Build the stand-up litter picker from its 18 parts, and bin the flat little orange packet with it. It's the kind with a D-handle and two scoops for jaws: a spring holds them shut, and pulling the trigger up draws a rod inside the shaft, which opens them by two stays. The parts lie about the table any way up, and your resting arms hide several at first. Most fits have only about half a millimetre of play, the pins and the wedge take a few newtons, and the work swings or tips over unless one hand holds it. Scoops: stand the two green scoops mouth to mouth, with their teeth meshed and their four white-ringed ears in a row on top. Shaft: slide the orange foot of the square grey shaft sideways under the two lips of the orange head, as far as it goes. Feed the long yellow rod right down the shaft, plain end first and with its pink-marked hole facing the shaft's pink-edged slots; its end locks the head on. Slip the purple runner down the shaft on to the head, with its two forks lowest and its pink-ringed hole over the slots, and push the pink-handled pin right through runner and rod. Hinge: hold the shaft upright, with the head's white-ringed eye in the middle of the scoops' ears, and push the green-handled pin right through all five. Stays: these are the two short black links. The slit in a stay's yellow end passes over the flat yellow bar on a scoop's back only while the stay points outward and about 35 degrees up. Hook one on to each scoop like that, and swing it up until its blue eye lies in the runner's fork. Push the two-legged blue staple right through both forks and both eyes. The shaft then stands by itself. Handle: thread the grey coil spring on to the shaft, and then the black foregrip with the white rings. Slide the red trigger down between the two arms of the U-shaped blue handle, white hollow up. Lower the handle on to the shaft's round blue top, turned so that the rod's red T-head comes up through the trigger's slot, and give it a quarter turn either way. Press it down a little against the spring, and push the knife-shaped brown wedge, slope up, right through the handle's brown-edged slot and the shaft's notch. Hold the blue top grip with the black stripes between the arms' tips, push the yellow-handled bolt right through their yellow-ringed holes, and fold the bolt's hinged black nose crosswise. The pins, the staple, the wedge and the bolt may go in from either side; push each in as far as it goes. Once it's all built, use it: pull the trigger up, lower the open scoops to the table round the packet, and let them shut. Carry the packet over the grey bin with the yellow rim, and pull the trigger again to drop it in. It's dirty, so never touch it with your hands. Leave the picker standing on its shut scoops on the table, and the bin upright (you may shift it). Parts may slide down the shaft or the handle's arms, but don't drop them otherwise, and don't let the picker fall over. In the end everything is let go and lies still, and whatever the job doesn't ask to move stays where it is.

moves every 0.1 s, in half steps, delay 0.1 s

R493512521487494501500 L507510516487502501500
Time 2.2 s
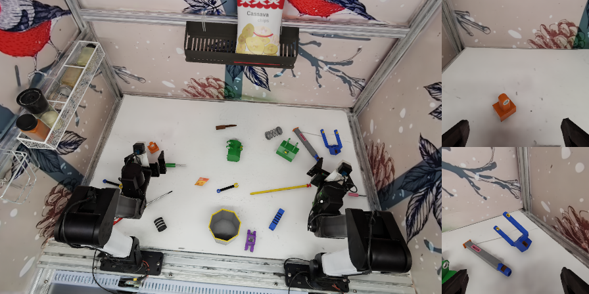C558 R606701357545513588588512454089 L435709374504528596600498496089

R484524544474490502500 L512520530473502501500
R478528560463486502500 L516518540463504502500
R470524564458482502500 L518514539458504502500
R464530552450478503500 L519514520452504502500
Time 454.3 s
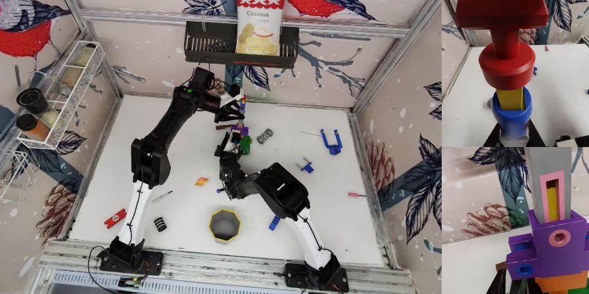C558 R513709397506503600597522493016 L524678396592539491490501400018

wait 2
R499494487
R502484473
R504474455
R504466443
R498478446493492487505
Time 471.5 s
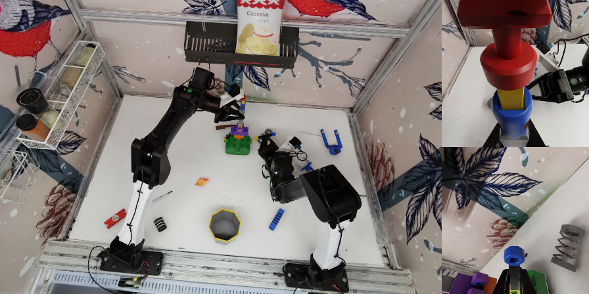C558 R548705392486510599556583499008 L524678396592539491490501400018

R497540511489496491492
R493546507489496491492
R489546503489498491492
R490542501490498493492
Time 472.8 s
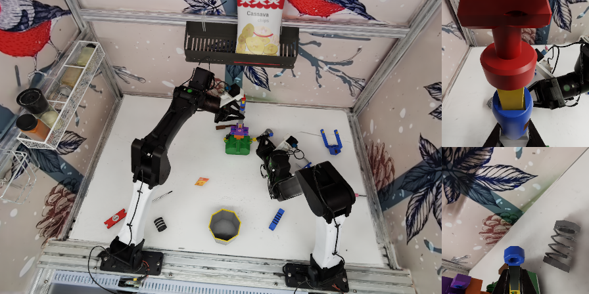C558 R547711394486515598559581496008 L524678396592539491490501400018

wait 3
R499502499
R496504499
R494506500
R494506500
R494504500
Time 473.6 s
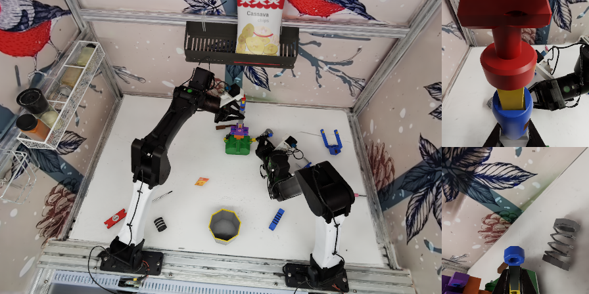C558 R546712394485516598559581496008 L524678396592539491490501400018

R496502499
R494502500
R494502500
R493504498
R493502498
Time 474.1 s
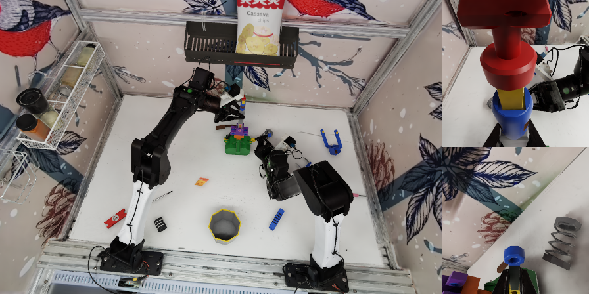C558 R545712394485516598559580496008 L524678396592539491490501400018

R496502499
R494502500
R496502499
hold
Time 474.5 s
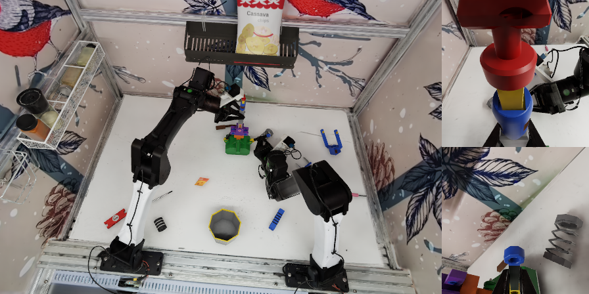C558 R544713394484516597559580496008 L524678396592539491490501400018

hold
hold
R499500499
R496502499
R496502499
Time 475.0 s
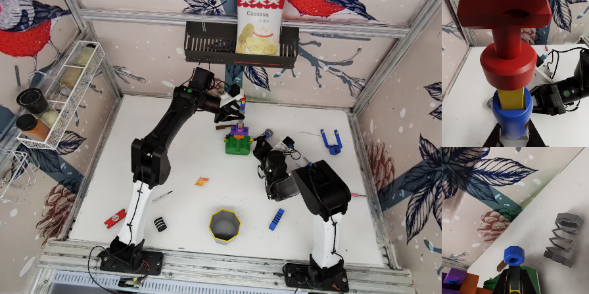C558 R544713394485515598559580496008 L524678396592539491490501400018

R494504500
R493504501
R492504500
R494502500
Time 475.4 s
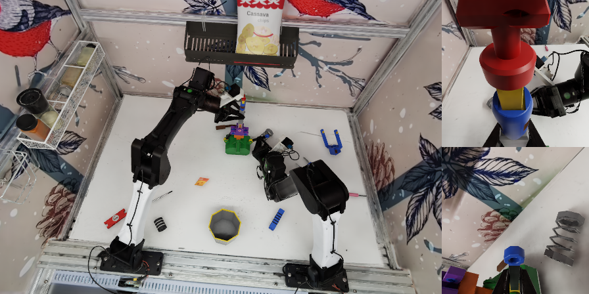C558 R543714394485515598559580497008 L524678396592539491490501400018

hold
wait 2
R497498500499500490492
R494494500498500477492
R493490501495502463493
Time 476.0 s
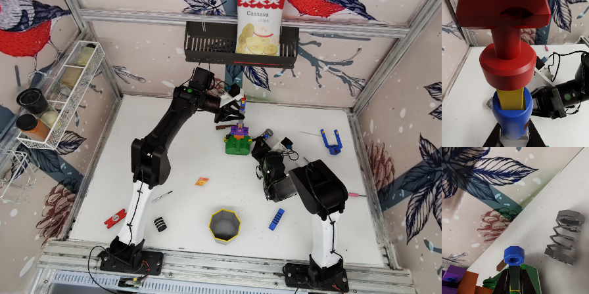C558 R543714394486515598561579497008 L524678396592539491490501400018

R490488501492500455493
R489488500493500449493
R486488500491500447493
R486488500491500445493
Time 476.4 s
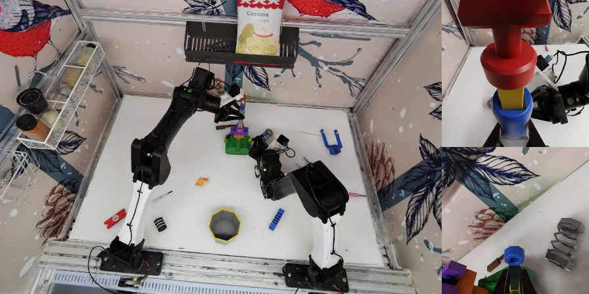C558 R541712394491518598576565495008 L524678396592539491490501400018

R486490500491500445492
R486490500491500445493
R484490498491500445492
R486492497490502443492
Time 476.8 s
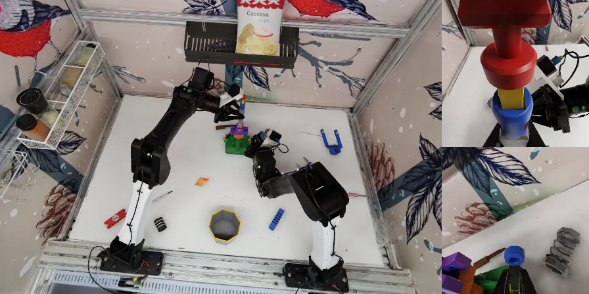C558 R539711395498522598590544492008 L523678397592539492491501400018

R486492497488502445493
R486494497488500445493
R486494497490500446493
R486496497490500446493
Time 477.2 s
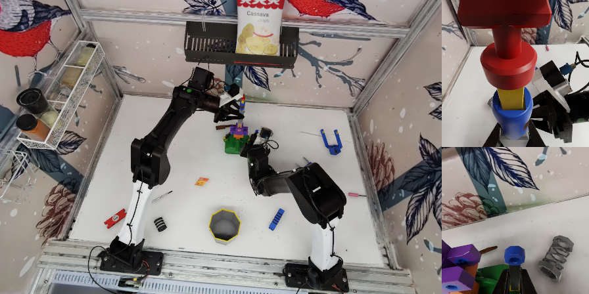C558 R537710395505524597598519490008 L523678397592539492491501400018

R485496495490500446492
R485500495490500446492
R484502498493500446492
R486504500492500452492
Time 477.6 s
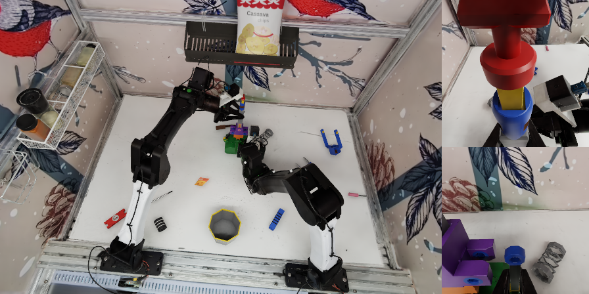C558 R534709395511526596599494490008 L523678397592539492491501400018

R487504498494500456492
R492502500494500470492
R496502499495500480492
R499502499496500490492
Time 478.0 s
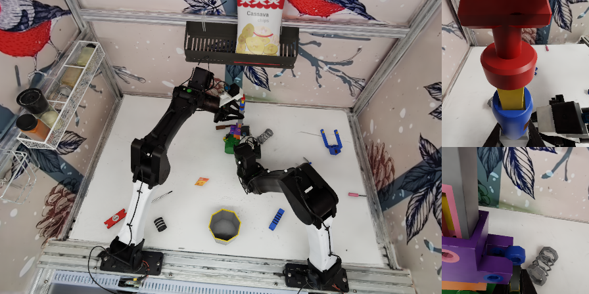C558 R532710395515525596597478490008 L523678397592539492491501400018

R499502499497500494492
hold
hold
hold
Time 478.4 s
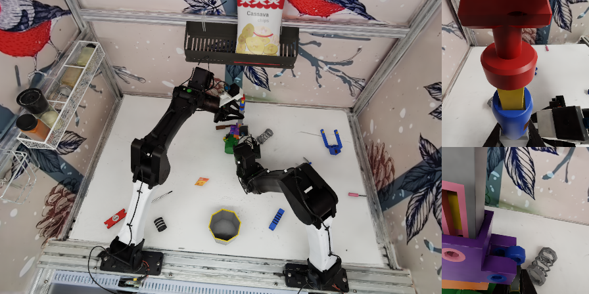C558 R532710395516525595597476490008 L523678397592539492491501400018

hold
hold
hold
hold
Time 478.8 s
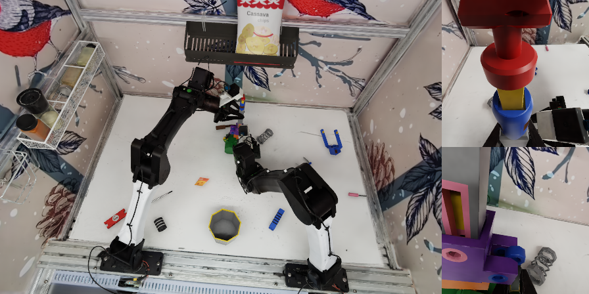C558 R532710395516525595596475490008 L523678396592539491491500400018

R501502499499500499514
R501502499499500499508
R501502499499500499506
R504500501
R507498502
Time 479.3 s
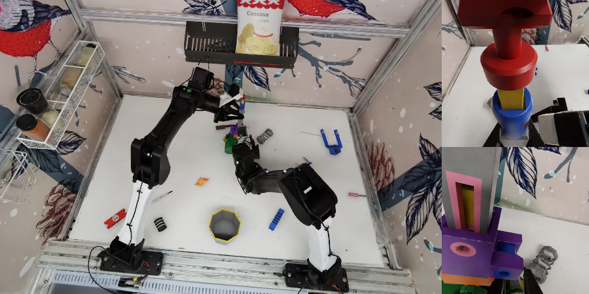C558 R531710394516526595596475491016 L523678396592539491491500400018

R506498503
R506498503
R506498503
R506498503
R504498501
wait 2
R497494486
R495490469
R500486442500500503500
R503476419500498503500
R527472430498490507532
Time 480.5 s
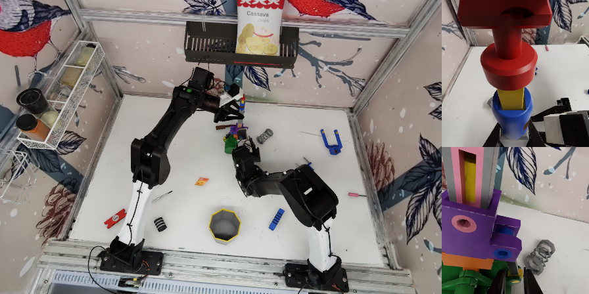C558 R532712388516529595596471493016 L523678396592539491491500400018

R555476450498484510532
R573490466496478513516
R553494483497482511500
R543492484498476513500
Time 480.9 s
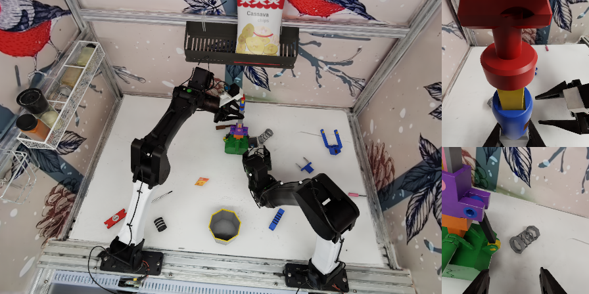C558 R545712381512533593596473497047 L523678396592539491491500400018

R537490481498468513500
R552494470496464513500
R563494473496464513500
R554492473497462511500
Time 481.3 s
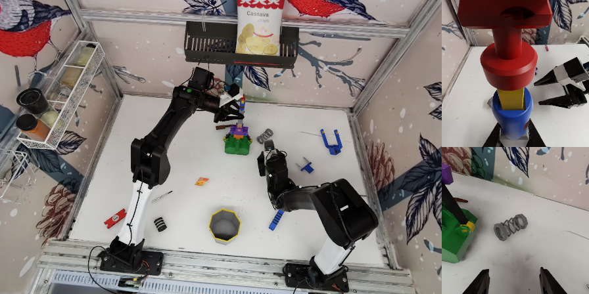C558 R557713378502538592597477507047 L523678396592539491491500400018

R537494472497460511500
R535496470497458511500
R536498468496458510500
R530502468494460508500
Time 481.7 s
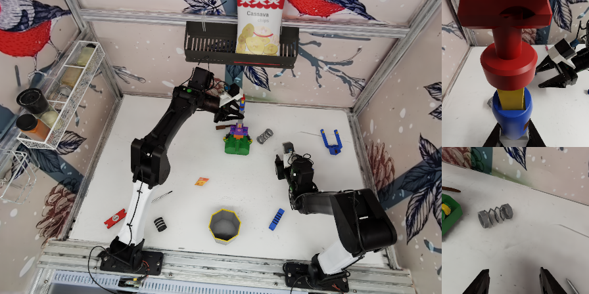C558 R569714375490541591597482519047 L523678396592539491491500400018

R532506464493460507500
R532512458490456507500
R528516457489458508500
R532516455489458508500
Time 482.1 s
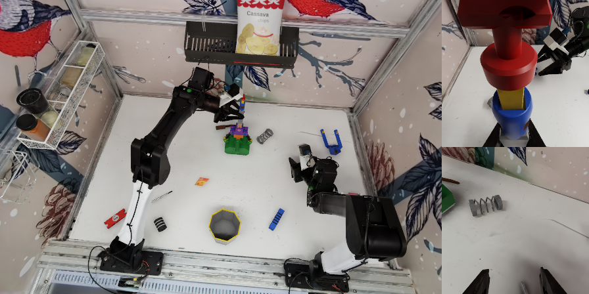C558 R582716372480545587595485529047 L523678396592539491491500400018

R531514457490456510500
R532506461490456510500
R532504464491458511500
R519512462490458513500
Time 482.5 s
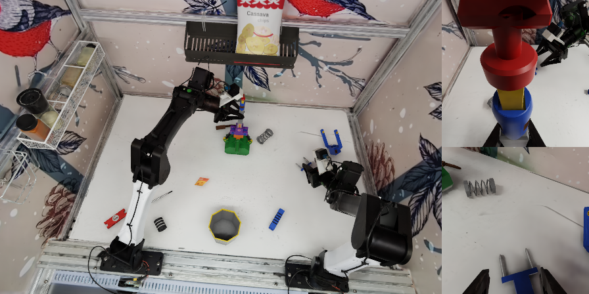C558 R594716368470548582591488541047 L523678396592539491491500400018

R509520461488462514500
R499520462488468514500
R492514466491472514500
R491510470494474514500
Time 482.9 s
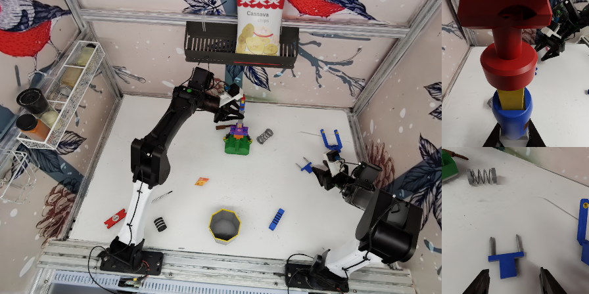C558 R600719365460551576586491551047 L523678396592539491491500400018

R492506474496478513500
R492504477496482513500
R491502479496484513500
R492502480497484514500
